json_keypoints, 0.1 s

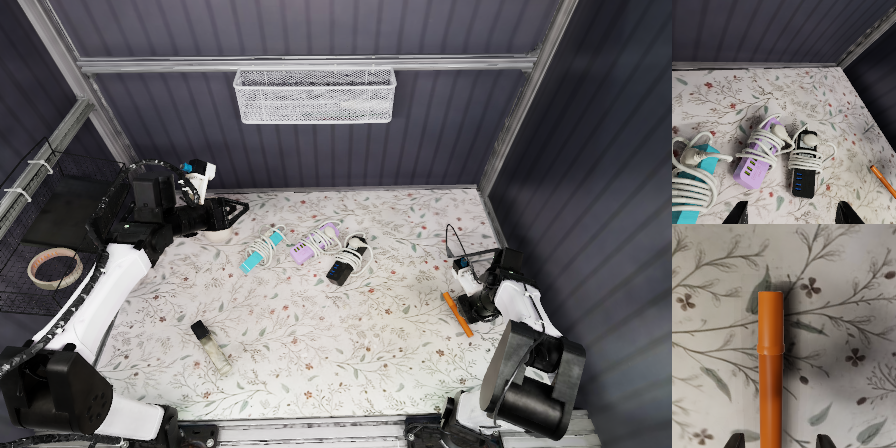R 267 -394 67, 29 4 -96, 31 -95 5, 36. L 417 158 303, 62 -66 -43, -43 -74 51, 45. Camera -114 -52 904, 62 -1 -78, -3 -100 0
{"right": {"points": [232.6, -398.8, 181.3, 258.8, -367.3, 65.1, 276.2, -420.2, 68.1]}, "left": {"points": [342.7, 236.7, 355.3, 402.4, 133.6, 319.8, 430.7, 182.0, 286.7]}}

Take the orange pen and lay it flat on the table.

{"right": {"points": [216.3, -396.3, 209.2, 235.6, -360.0, 93.0, 254.1, -413.1, 93.1]}, "left": {"points": [342.8, 236.7, 355.5, 402.5, 133.5, 320.0, 430.9, 182.0, 286.9]}}
